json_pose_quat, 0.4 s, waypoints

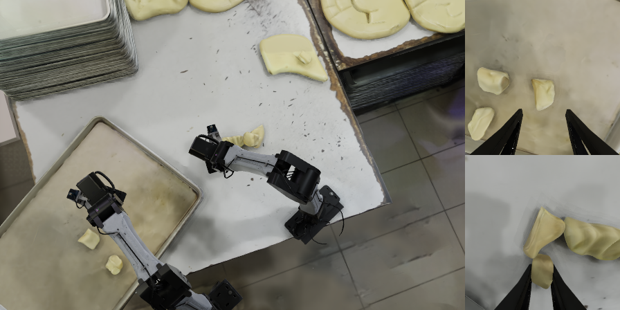R 336 -128 14, 17 -9 -98, -45 -89 1, 28. L 441 235 138, 25 15 -96, 46 -89 -2, 64. Camera 96 46 1459, 15 -15 -98, -68 -73 0
{"right": {"position": [0.336, -0.128, 0.014], "rotation": [0.027, 0.969, -0.228, 0.094], "gripper": 0.028}, "left": {"position": [0.441, 0.235, 0.138], "rotation": [0.043, -0.961, -0.234, -0.142], "gripper": 0.064}}

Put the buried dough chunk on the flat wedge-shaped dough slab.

{"right": {"rotation": [0.027, 0.969, -0.229, 0.095], "gripper": 0.031}, "left": {"gripper": 0.065}}
